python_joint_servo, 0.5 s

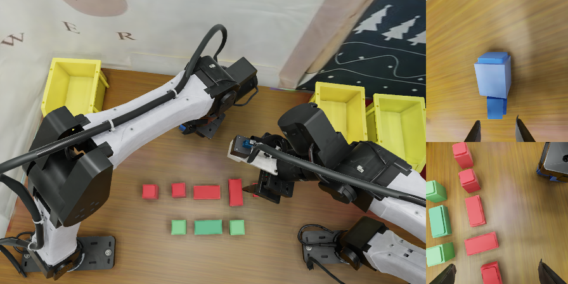R joints 40 64 41 -39 -21 -27, 159 -91 122, 10 57 -81, 96 -26 -6, 78. L joints -50 125 100 -71 -15 -19, 290 37 61, 16 24 -96, -50 -82 -29, 31. Camera 49 -2 728, 27 -2 -96, -2 -100 1
right.servo_j([0.706, 1.112, 0.716, -0.674, -0.373, -0.477])
right.gripper.move(0.078)
left.servo_j([-0.879, 2.175, 1.743, -1.235, -0.270, -0.333])
left.gripper.move(0.031)

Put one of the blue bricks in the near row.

right.servo_j([0.705, 1.121, 0.764, -0.696, -0.351, -0.461])
left.servo_j([-0.876, 2.206, 1.754, -1.246, -0.275, -0.331])
